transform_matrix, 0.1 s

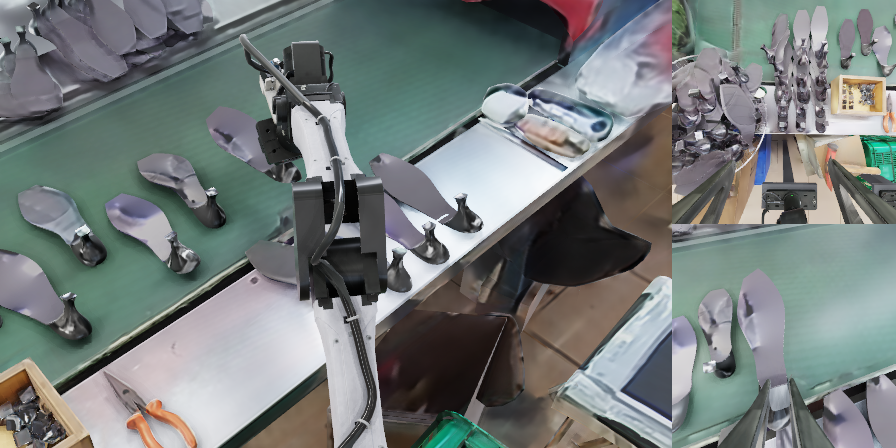R 545 -593 125, 63 -23 -74, -32 -95 2, 17. L 273 272 339, 49 -1 -87, 1 -100 2, 92. Camera -192 16 878, 51 -51 -69, -69 -72 1
right matrix: 0.707 -0.322 0.630 0.545 -0.224 -0.947 -0.233 -0.593 0.671 0.024 -0.741 0.125; gripper: 0.017
left matrix: 0.872 0.008 0.489 0.273 0.015 -1.000 -0.010 0.272 0.488 0.016 -0.872 0.339; gripper: 0.092

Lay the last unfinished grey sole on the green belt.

right matrix: 0.721 -0.343 0.602 0.559 -0.260 -0.939 -0.224 -0.582 0.642 0.006 -0.766 0.084; gripper: 0.000
left matrix: 0.872 0.009 0.490 0.273 0.015 -1.000 -0.010 0.272 0.489 0.016 -0.872 0.339
